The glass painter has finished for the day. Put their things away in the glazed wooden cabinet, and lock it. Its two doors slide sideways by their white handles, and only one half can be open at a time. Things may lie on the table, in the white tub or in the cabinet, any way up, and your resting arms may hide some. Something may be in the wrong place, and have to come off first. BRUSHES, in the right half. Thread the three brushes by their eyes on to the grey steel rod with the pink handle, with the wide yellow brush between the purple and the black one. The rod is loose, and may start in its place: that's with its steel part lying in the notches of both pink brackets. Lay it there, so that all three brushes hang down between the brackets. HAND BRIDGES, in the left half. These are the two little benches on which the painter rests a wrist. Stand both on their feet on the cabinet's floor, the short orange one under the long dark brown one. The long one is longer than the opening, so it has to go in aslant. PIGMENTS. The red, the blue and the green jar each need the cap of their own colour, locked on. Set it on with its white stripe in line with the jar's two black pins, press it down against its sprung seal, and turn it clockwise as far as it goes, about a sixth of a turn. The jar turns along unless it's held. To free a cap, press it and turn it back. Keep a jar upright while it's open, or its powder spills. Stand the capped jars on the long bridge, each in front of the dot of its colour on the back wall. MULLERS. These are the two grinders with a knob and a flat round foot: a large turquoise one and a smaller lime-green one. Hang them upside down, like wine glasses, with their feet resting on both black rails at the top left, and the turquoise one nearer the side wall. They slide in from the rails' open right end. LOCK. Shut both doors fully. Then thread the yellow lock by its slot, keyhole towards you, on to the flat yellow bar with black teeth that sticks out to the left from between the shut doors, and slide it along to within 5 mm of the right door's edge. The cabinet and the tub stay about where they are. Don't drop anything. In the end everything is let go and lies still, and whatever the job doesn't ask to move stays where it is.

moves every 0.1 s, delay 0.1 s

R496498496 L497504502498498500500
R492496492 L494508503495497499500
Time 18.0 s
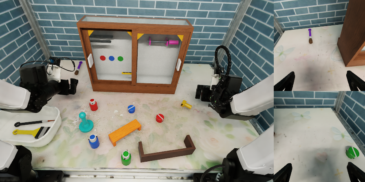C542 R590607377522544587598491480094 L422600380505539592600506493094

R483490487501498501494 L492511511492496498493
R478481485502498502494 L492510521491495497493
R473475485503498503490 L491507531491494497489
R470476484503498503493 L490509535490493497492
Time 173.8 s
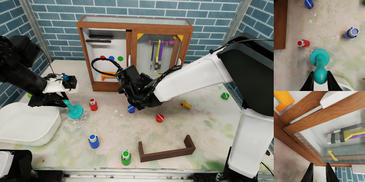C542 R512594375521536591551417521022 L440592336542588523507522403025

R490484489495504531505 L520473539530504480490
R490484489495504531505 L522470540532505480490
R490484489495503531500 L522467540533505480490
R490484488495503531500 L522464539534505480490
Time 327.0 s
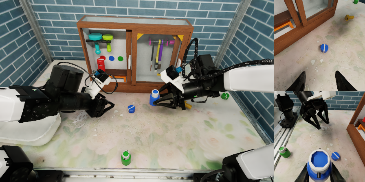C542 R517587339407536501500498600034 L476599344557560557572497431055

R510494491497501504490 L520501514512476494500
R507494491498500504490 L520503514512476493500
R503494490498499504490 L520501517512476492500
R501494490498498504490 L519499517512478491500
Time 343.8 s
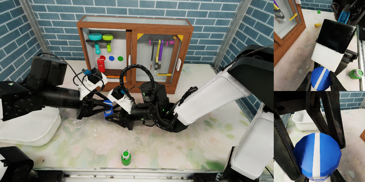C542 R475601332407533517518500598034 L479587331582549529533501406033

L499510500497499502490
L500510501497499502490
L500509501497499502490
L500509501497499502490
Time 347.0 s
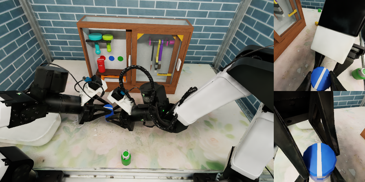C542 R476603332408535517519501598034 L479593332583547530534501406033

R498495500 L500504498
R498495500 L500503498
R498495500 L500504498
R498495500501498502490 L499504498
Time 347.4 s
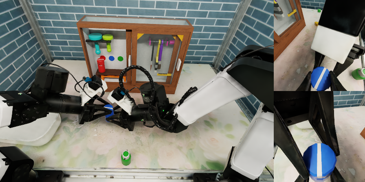C542 R476603332408535517519501598034 L479593332583547529533500406033

R498495499501497502490 L499503499499502501490
R498495499501496502490 L499503499499503501490
R498495499501494501490 L499503498499505501490
R498494500501493502490 L500502498500506501490
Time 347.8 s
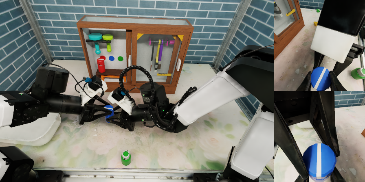C542 R476603331408536516517502598034 L479594331584547527531499405033

R497493501501492502490 L499500499501507502490
R497492501501490502490 L499500500501509502490
R497492501501488502490 L499500499500511502490
R497493499501486502490 L499501497500513502490
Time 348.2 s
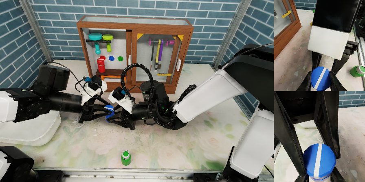C542 R476603332407535510511502599034 L479594332586546521524499403033

R497494496501484502490 L499502495500514502490
R497494495501483501490 L499502493499516502490
R497494494501482501490 L499502493499516502490
R497494493501482501490 L500502492499517502490
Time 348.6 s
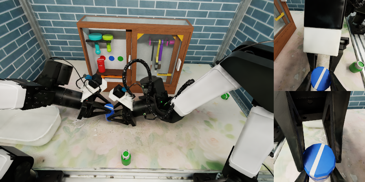C542 R476603333406535500501502600034 L479593333588546511513500401033

R498494491500481502490 L499502491500516502490
R499494489500480502490 L499502490500516502490
R498493489500480502490 L499501490500516501490
R499493489499480502490 L500501490499516501490
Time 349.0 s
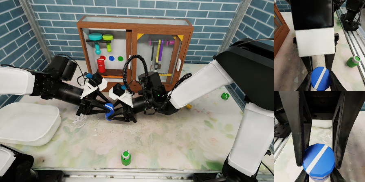C542 R476603334407536488488501599034 L479594333588547499499500400033

R499493489499480502490 L500501490499516501490
R500493488499480502490 L500501489499515501490
R500493488498482502490 L500501489499514501490
R500493488498484502490 L500500488499512501490
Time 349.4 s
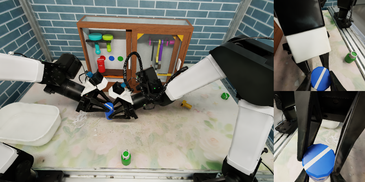C542 R476603334410536476474500597034 L479594334587547488486501401033

R500492488497487502490 L500500489498510501490
R500492489497490502490 L500500490498507501490
R501492490496493502490 L501499491498504501490
R501492491496495502490 L501499492498501501490
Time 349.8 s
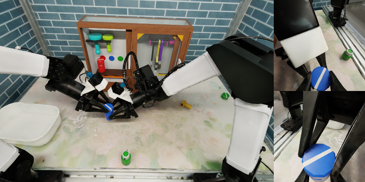C542 R475603333412537470467499594034 L479594333586548482479502402033

R500492492495497502490 L501498493
R500492492495498502490 L500496493498498501490
R500493493496499502490 L500493494498498501490
R500494494497500502490 L500491495498497501490
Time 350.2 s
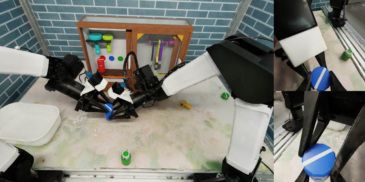C542 R475603333412535468465499594034 L479593332586547482479501402033

R501496496497502501490 L501492497
R502498496 L501490497
R502499497 L502489497
R503500497 L502489497
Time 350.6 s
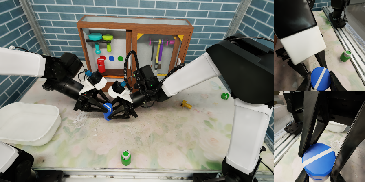C542 R475601332411532467465500594034 L478592332586548483481500402033

R503500498 L502488498
R503501499 L502488499
R502503500 L502489499
R502504501 L501490500
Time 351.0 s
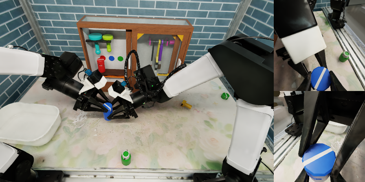C542 R475600331411531467466501594034 L479591331586548482481499402033

R502504501 L501491500
R502505500 L501491500
R501505500 L501491501
R501504500 L501491501
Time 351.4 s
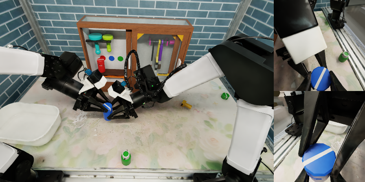C542 R475600331411532467466501594034 L479590331586548482481498402033

R501503500 L502492501
R501505500 L502494501
R501506500 L501495501
R501507500 L501496502
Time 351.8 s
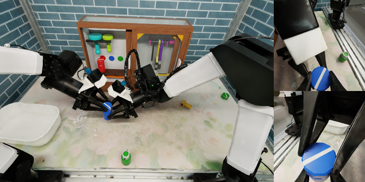C542 R475599331411531468466500594034 L479589330586549483481498402033

R501506500 L501496502
R501506500 L501496501
R501506500 L501496501
R501506500 L501496502
R501506500 L501496501
R501506500 L501496501
R501506500 L501496501
R501506500 L501496501
R501505500 L501497501
R501505500 L501497501
R501505500 L501497501
R501505500 L501498501
R501505500 L501498501
R501505500 L501500501
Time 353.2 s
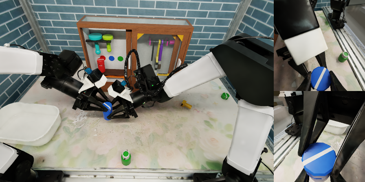C542 R475599331411532468466499594034 L479589330585549483481498402033

R501505500 L501501501
R501505500 L501502501
R501505500 L501503501
R501504499 L501504500500500498514
R501504499 L501504500
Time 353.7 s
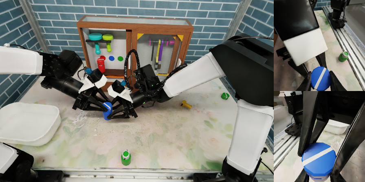C542 R475600331411532467466500594034 L478590331585550483481498402033

R501504499 L501504500500500498515
R500493498 L499509500
R498484498503497506490 L494512501498499503500
R498483498503497506490 L491512501498499504500
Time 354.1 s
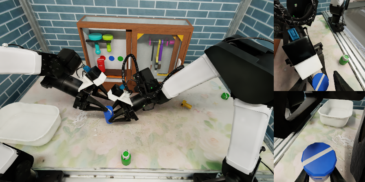C542 R476605331412537469469505595034 L480587331588545483480501402048

R498483498503497506490 L484509502498498505500
R498483498503497506490 L478507503498498505500
R498484500503499505490 L467506505497495505500
R498488502502502504490 L460507503497493505500
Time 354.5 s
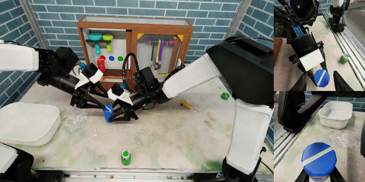C542 R475603331412535469468503595034 L477584332588544485481503402048

R497494506501508503490 L454510500495490505500
R497498509500512501490 L452511497495489505500
R496499511500513500490 L462510494495491505500
R494497517501517500490 L463511493495490504500
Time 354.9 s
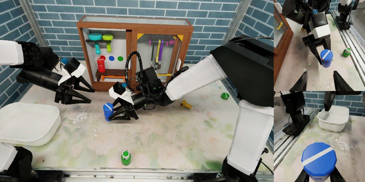C542 R476601331409532473472501596034 L463582336589545497495504400048

R493496521502521501490 L460512494494488504500
R493497520501521501490 L460514495494487504500
R491495523502524501490 L459516494493486504500
R491493526502527502490 L459517492492486503500
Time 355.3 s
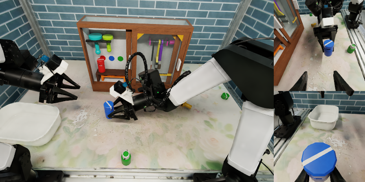C542 R476602335406533486486502599034 L451581339589544512510506401048

R492492524503523502490 L468518490491489503500
R493491526503525502490 L472519488490491503500
R493490530503528503490 L476519487490492502500
R493490531503531503490 L478519487490493502500
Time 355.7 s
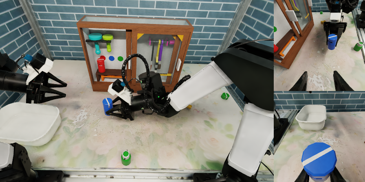C542 R474602339406533504505501600034 L440580341586544526525508404048

R494489533503534504490 L481520488489494502500
R495487535504535504490 L491520487489498502500
R497486537504536505490 L495520487489500502500
R498486537504537505490 L498521486489501502500
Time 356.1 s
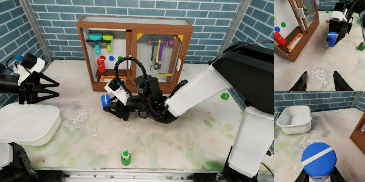C542 R472601344410534528529499596034 L435580341584544533532508406048

R499486538504537505490 L498521486488501502500
R499486539504538506490 L498521487488501501500
R498485540504538506490 L498521487488501501500
R498486540504538506490 L499519488489501501500
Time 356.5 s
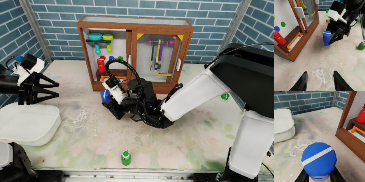C542 R471600350421533552554497584034 L435581340584544532533507406048

R500487539504538506490 L499515491491501502500
R502490537504538505490 L499509494495501502500
R504493535503538504490 L499505497
R506495533502538503490 L500502499
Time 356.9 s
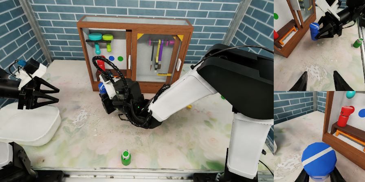C542 R468597358438529573576497565034 L435585338583548528532500405048

R507495532502538503490
R508496530502539503490
R509498528502539502490
R511500525502537502490
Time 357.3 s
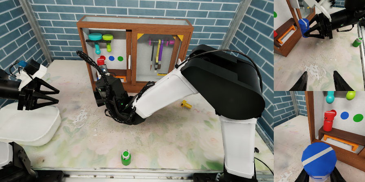C542 R466595366461526588591498541034 L435585337583549527531499405048

R513502524502536501490
R514503523502531500490
R514504521502526499490
R514505517502521498490
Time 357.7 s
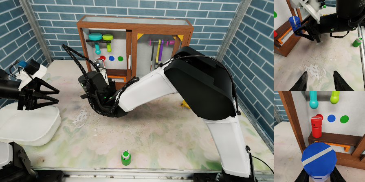C542 R465593373484525595599501517034 L435585337583549527531499405048

R513506514502517498490
R513505514502514498490
R513505514503512498490
R511504514503511499490
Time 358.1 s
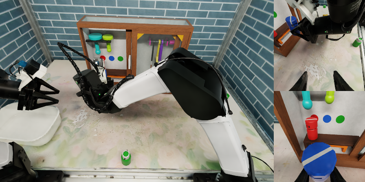C542 R466594377492526596600500508034 L435585337583549527531499405048

R509503511503510499490
R508501510503509499490
R508501510503509499490
R508501509503508499490
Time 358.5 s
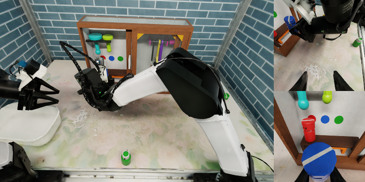C542 R467594379494526596600500507034 L435585337583549527532499405048

R507502508503508499490
R507503505503508498490
R506503504503507498490
R505503504503507499490
